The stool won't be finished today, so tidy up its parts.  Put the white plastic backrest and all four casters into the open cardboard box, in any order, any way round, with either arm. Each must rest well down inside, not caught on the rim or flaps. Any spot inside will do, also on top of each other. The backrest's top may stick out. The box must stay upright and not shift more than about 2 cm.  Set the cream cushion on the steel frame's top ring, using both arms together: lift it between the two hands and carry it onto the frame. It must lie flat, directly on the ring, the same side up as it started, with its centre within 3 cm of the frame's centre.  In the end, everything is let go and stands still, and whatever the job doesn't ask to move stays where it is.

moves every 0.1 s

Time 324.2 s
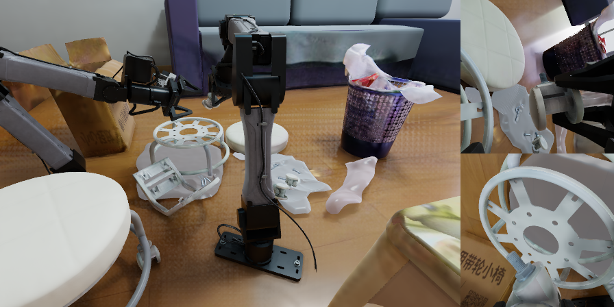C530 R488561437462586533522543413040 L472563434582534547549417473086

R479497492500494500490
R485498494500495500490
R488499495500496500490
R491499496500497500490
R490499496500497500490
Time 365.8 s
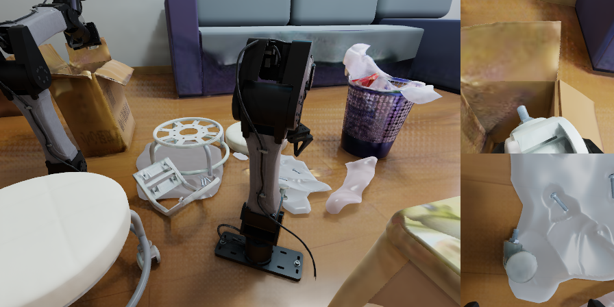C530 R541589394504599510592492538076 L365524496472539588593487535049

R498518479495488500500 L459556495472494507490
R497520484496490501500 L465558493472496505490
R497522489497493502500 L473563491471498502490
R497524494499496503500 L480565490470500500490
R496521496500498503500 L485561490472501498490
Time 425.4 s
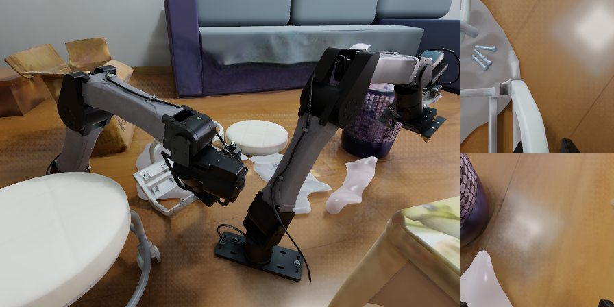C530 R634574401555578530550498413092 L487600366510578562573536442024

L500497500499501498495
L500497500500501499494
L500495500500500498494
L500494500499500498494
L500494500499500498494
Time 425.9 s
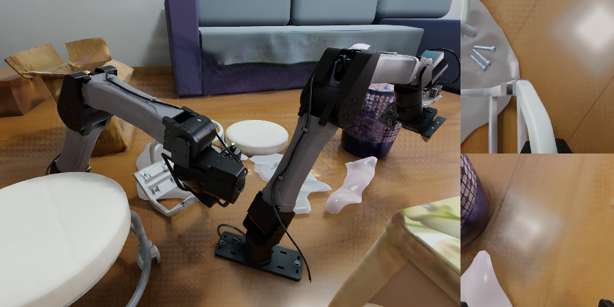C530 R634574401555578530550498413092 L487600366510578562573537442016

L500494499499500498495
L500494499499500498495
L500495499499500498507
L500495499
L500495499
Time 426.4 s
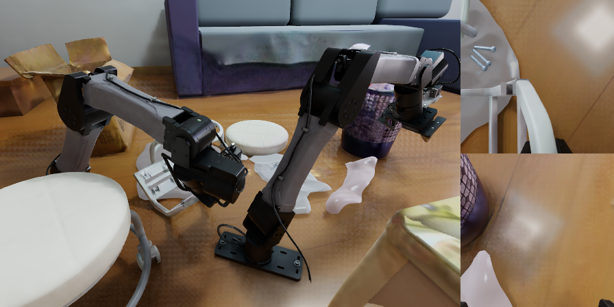C530 R634574401555578530550498413092 L487600366510578562573537442016

L500495499
L500495499
L500495499
L500495500
L500495500
L501495499
L501496499
L501496499
L501495499
L501495499
L501496499
L501495499
L501495500
L501496499
L501496499
L501496499
L501495499
L501496499
L501496499
L501496499
L501496499
L501496499
L501494498
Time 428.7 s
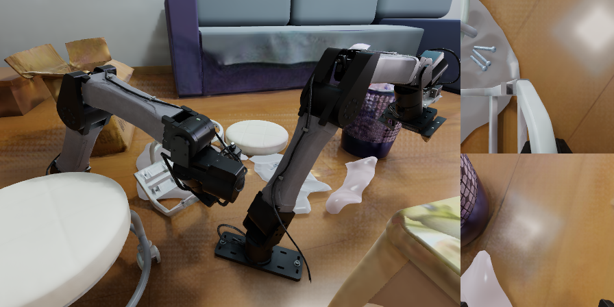C530 R634574401555578530550498413092 L487600366511578562573536442016

L502493497
L504487494498500497500
L507480491496500496500
L506472490495500494500
L501468491494500494500
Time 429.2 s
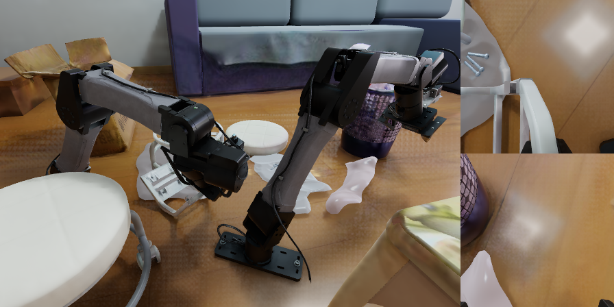C530 R634574401555578530550498413092 L490595365517579559575528440015

L492468495494500496500
L487467498494500497500
L482469502494500498500
L478473505494500499500
L476481507495500501507
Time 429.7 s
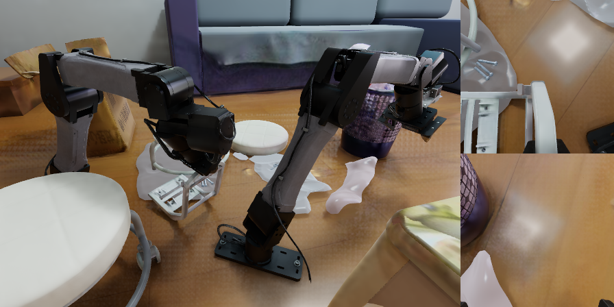C530 R634574401555578530550498413092 L487580366525580554578517439013

L477488507496500503500
L483496504497501504500
L488501503498501505500
L491505502498501505500
L493506501498500505500
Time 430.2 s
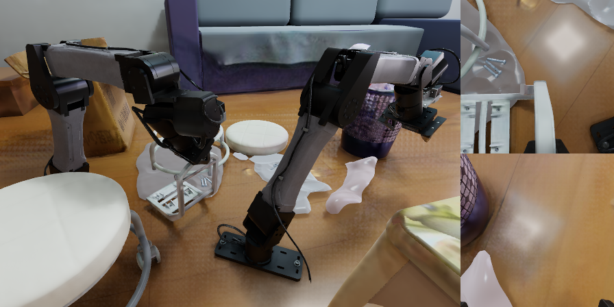C530 R634574401555578530550498413092 L484576367527581552578514439012

L493505500498500505500
L494504500498500505500
L495504500499500504500
L495504500499500504500
L495504500499500504500
L495504500499500504500
L495504500499500504500
L495504500499500504500
L495504500499500504500
L495503501499500504500
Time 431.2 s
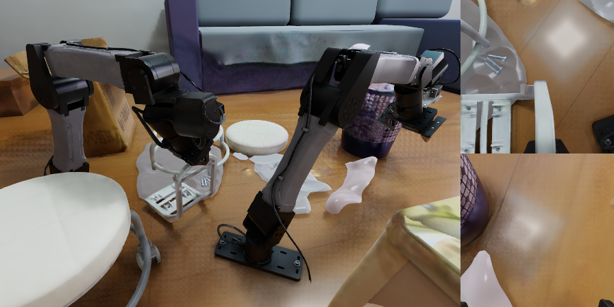C530 R634574401555578530550498413092 L483577367525582551577515439012

L497502501500500503500
L498502501
L498501500
hold
hold
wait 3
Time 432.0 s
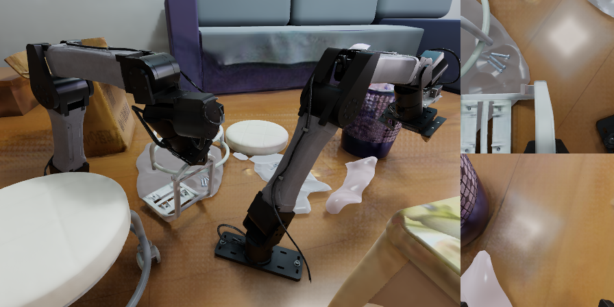C530 R634574401555578530550498413092 L482577368523582552577516439012

hold
hold
L502501499
L502501499
L502501499
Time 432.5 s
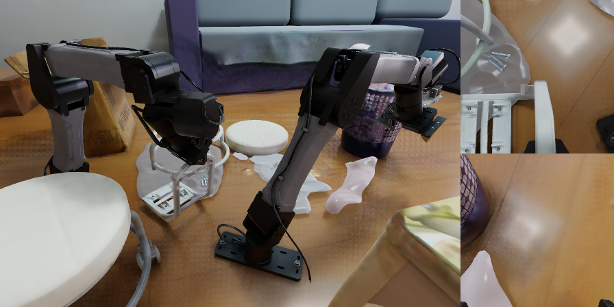C530 R634574401555578530550498413092 L482577368523583552577517439012

L502502499
L502502499
L501502499500501500490
L502502499
L501502499
L501502499
L501502499
L501500500499500499490
L500498501498500498490
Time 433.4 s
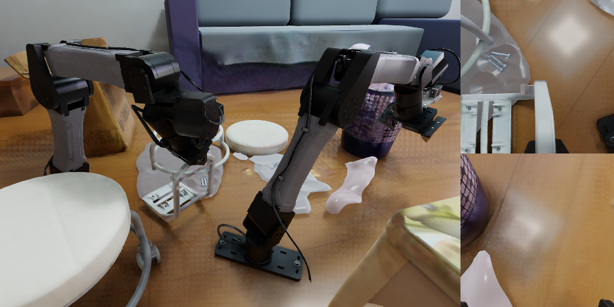C530 R634574401555578530550498413092 L482577367523583551577517438012

L497490503495500494490
L495482506492500490490
L492470509487500484490
L493461510484500478490
L494457508482500475490
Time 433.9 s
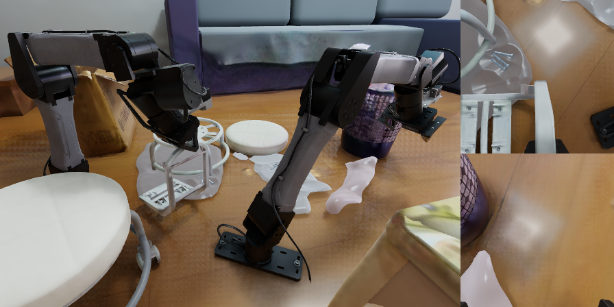C530 R634574401555578530550498413092 L476569372532585542579501438012

L496456506481501475490
L501455504481501475490
L504454505480501475490
L510453510481499475490
L515452516480498475490
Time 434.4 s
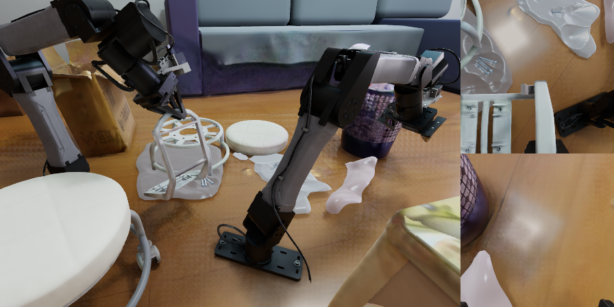C530 R634574401555578530550498413092 L471552380552582526577468445012

L522450526482497475490
L527445533483496473490
L527437539486496471490
L525430541489497468490
L518427543494498468490
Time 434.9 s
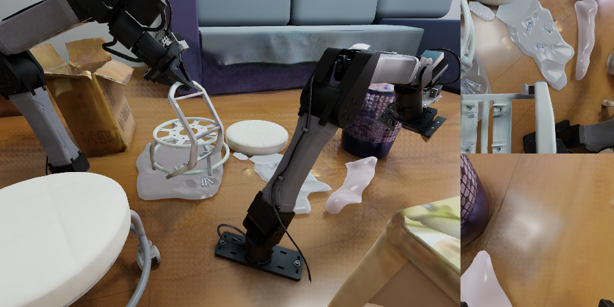C530 R634574401555578530550498413092 L474539399563575522576446464012

L513426545498499468490
L505426546503500470490
L500425547507500470490
L498430540510501473490
L497435532512502476490
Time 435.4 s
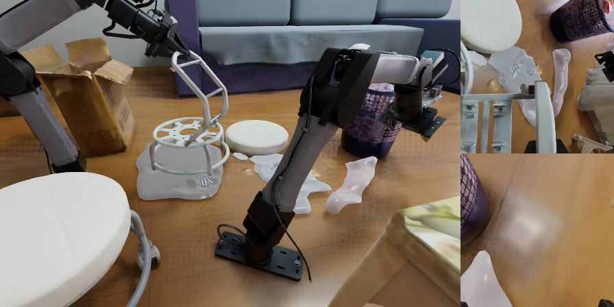C530 R634574401555578530550498413092 L470525422573562531569432473012

L497438527513503478490
L501445518512504480490
L498445519514503481490
L495444520515502481490
L489440527517500481490
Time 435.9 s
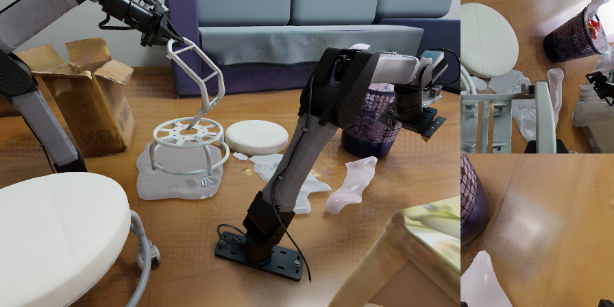C530 R634574401555578530550498413092 L464518434575555538565430472012

L493442521516501481490
L491441518518502482490
L489442518519502483490
L482439522521500484490
L487441516520501485490
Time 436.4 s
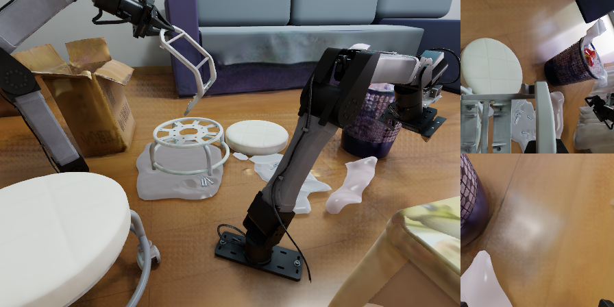C530 R634574401555578530550498413092 L457512444574548547564429471012

L486440513521501485490
L483441514522501487490
L477441519524499488490
L483443513523501488490
L483444510523502490490
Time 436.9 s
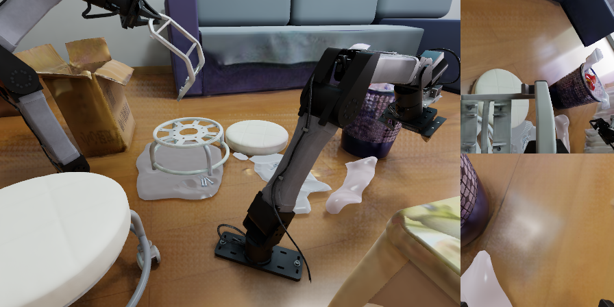C530 R634574401555578530550498413092 L445504454571539558565431468012

L480443509524501491490
L473440512526499492490
L481447509524500493490
L481448507525501494490
L478447506526501496490
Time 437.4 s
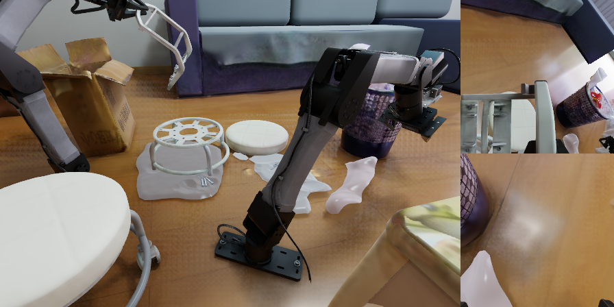C530 R634574401555578530550498413092 L434497461566532568567434466012

L470443508528498497490
L479445503526500497490
L479447501526500498490
L476449501526500500490
L468449504527497502490
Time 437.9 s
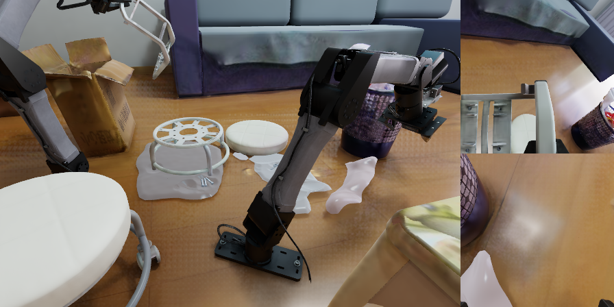C530 R634574401555578530550498413092 L419491466557525578572440466012

L477450500526499502490
L478452498525500504490
L475455499524499505490
L467456501524496506490
L477462501522499506490
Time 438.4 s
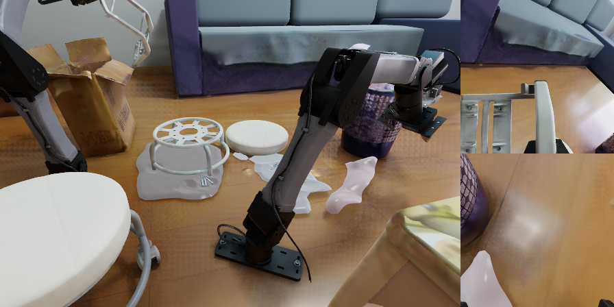C530 R634574401555578530550498413092 L405485468547518586579447468012

L478465500520499507490
L474465500520498508490
L467465500520496510490
L476467501519498509490
L477470500517499510490
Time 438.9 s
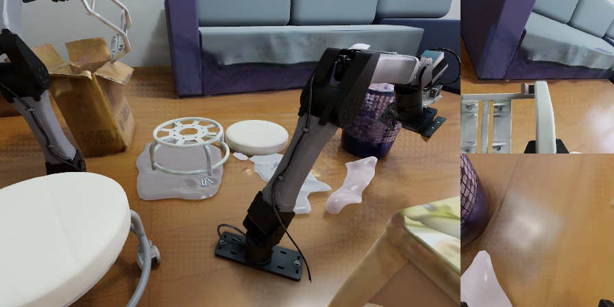C530 R634574401555578530550498413092 L389482469535515593586455475012

L474473500515498510490
L465474500515496511490
L474477500513498510490
L476481500511499509490
L474483500510498509490
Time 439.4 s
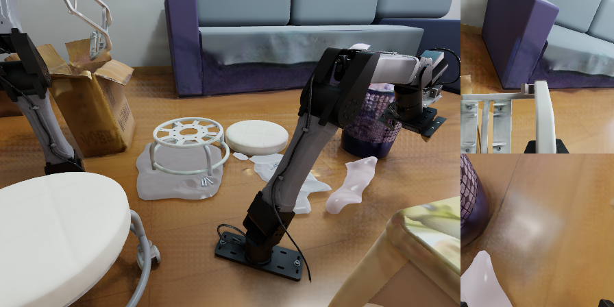C530 R634574401555578530550498413092 L376481469524513596590461483012

L469485499509497509490
L470495503505498506490
L473504507501500502490
L485503508501503501490
L489511512498504498490
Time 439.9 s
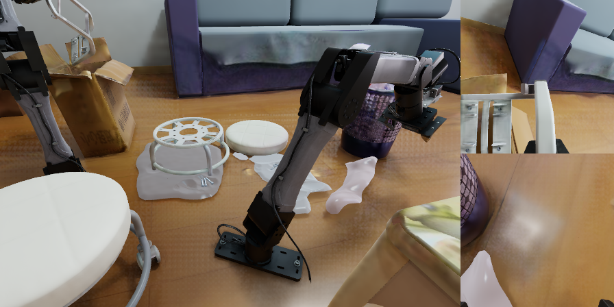C530 R634574401555578530550498413092 L361485469514517598592460494012

L491518516496505496490
L493515514498504497490
L489522518496504495490
L487526520495503494490
L489518517497503496490
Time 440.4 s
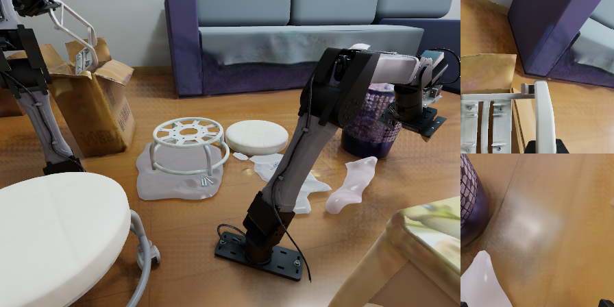C530 R634574401555578530550498413092 L358494472515526595588453499012

L488523519496503496490
L487526521495503496490
L489520518497503498490
L488524521496503498490
L489528523496503498490
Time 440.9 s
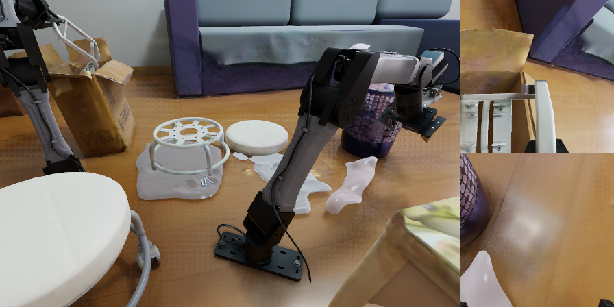C530 R634574401555578530550498413092 L354506477518537591584446505012

L491520519498503499490
L491525523497503499490
L492527525497502500490
L494533528495503500490
L496536531494503500490
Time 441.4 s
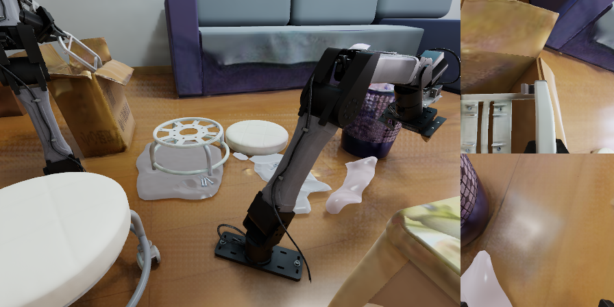C530 R634574401555578530550498413092 L352518483520546586581443511012

L497535532495503501490
L498536530495503502490
L500533528496503503490
L500530528497502503490
L502528527497502504490
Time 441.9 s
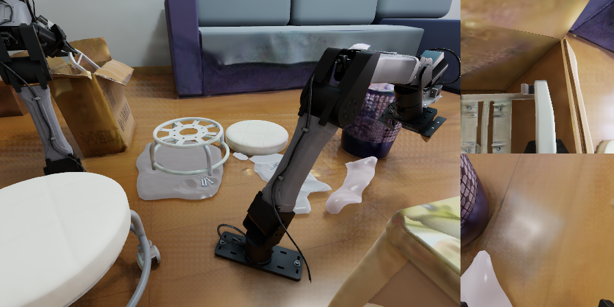C530 R634574401555578530550498413092 L353533489522557579581444518012

L502527528498502504490
L502526528499503505490
L501527528499503505490
L501526528500503505490
L502526528500503506490
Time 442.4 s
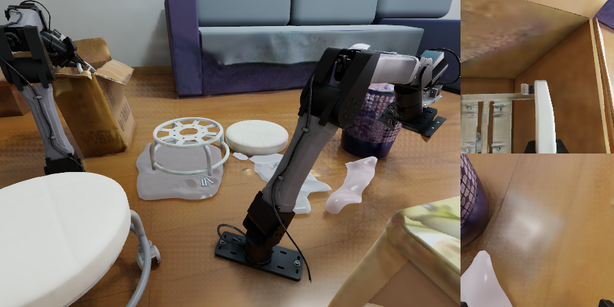C530 R634574401555578530550498413092 L355544494522566572582448523012

L502526528500503506490
L502525528501503506490
L499517525503502505490
L499515523503502504490
L499513522504503504490
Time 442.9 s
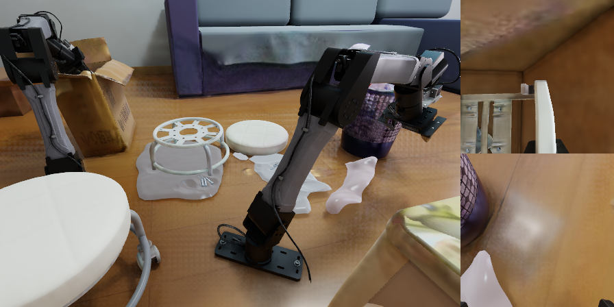C530 R634574401555578530550498413092 L357553497521572566584452526012

L500513523504503504490
L501513522504503503490
L501512521504503503490
L501511521505503503490
L501511521505503503490
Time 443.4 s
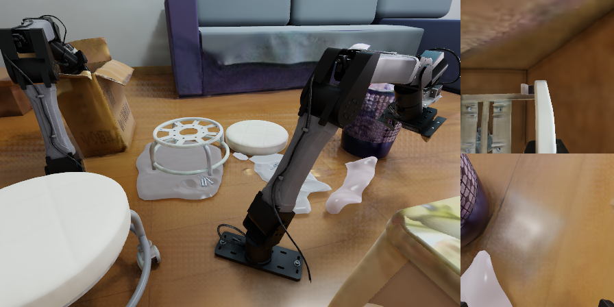C530 R634574401555578530550498413092 L357556498519574564585455526012

L502513521504503502490
L502512520504503502490
L503512520504503501490
L502513520504503501490
L502513520504503501490
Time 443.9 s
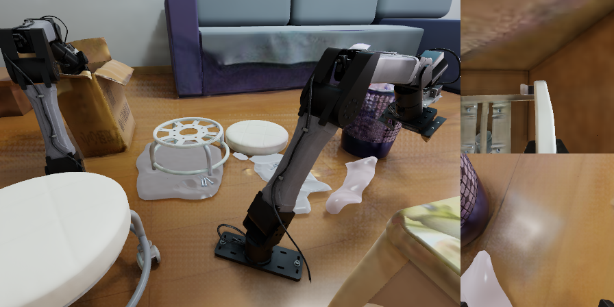C530 R634574401555578530550498413092 L357557498518574564586456526012

L502513520504503501490
L503512519504503500490
L503511519504503500490
L503511519504503500490
L503512519504503500490
L503511519504503500490
L503511519504503500490
L503511519504503500490
L503511518504503500490
L502511518504503500490
L502510517503503500490
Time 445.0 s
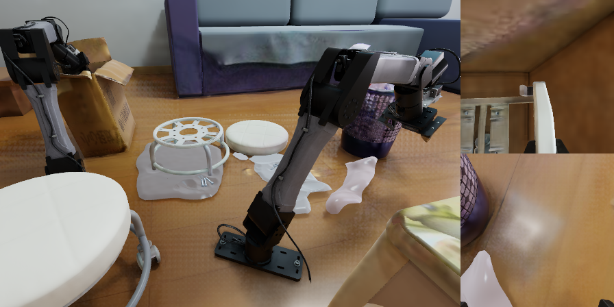C530 R634574401555578530550498413092 L357558499518574565586456525012

L501509516503503500490
L502508515503503500490
L502507514503503500490
L502507514503503500490
L502507514503503500490
L502507514503503500490
L502507514503503500490
L501507514503502500490
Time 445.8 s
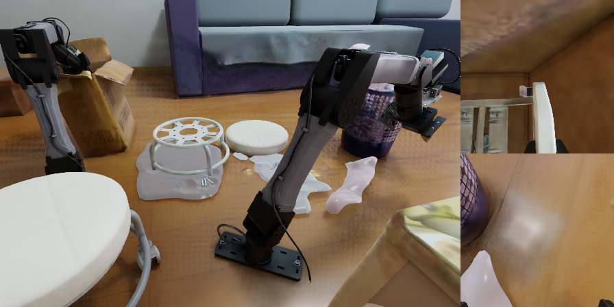C530 R634574401555578530550498413092 L357558500519574565587456525012

L501507513503502500490
L500506513503502500490
L500506512503502500490
L500503506503502500490
L500500499503502500490
L500500499503502500531
L500500499503502500531
L500498500503502500523
L500491502504501500500
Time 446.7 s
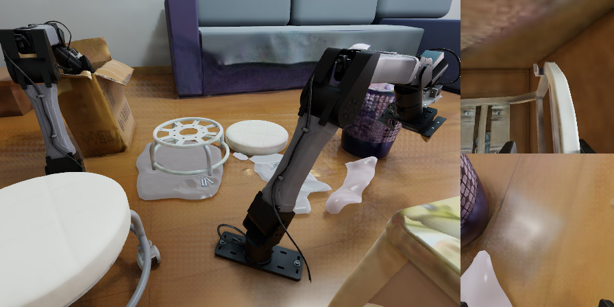C530 R634574401555578530550498413092 L358561499520575563587457525041

L500490503505501500500
L500490503505501500500
L499490502505501500500
L499490502505501500500
L500490503505501500500
L500488501505501500500
L499485499505501500500
L497477492505501499500
L498469486505502499500
L501458480506502499500
L504449476508501499500
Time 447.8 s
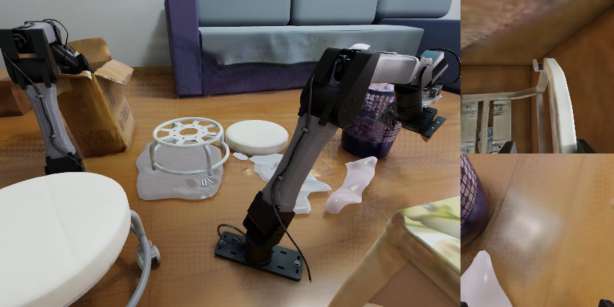C530 R634574401555578530550498413092 L357558497520575563586456525042

L516442476510501498500
L526437476512500497500
L535430474514497496500
L542428472514495494500
L547429465513492492540
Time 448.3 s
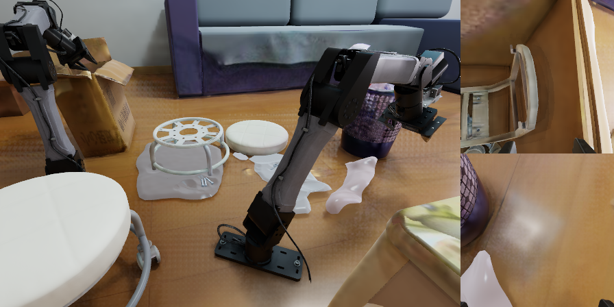C530 R634574401555578530550498413092 L367541489521568570585452521051

L544434459511489491540
L532447457509486490531
L523460458506484490512
L516469460504483490506
L509479473503486492500
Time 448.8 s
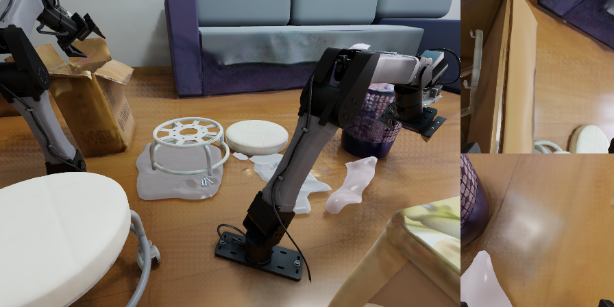C530 R634574401555578530550498413092 L380524475520560578578442524092

L506482470503485492500
L505483465504483491500
L507480458505482490500
L504477452507481489500
L499478451508479488500
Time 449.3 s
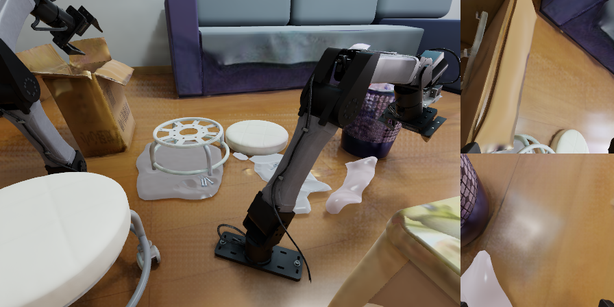C530 R634574401555578530550498413092 L386519460514556582566433534092

L495485458506480489500
L493490459505479488500
L489494458505477487500
L488496463505480488500
L484497460506478487500
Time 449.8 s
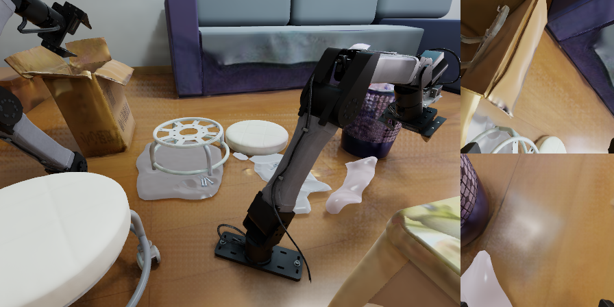C530 R634574401555578530550498413092 L387518445506552585552426542092

L481500459507477486500
L483501467506480488500
L479505466506479488500
L475507464507477487500
L478509471505480488500
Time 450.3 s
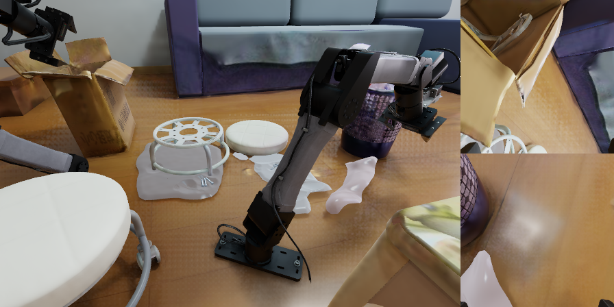C530 R634574401555578530550498413092 L384521432498549587533418547092

L476513474506479488500
L473518478506477488500
L476529483506479488500
L475530488508481488500
L480517492508484491500
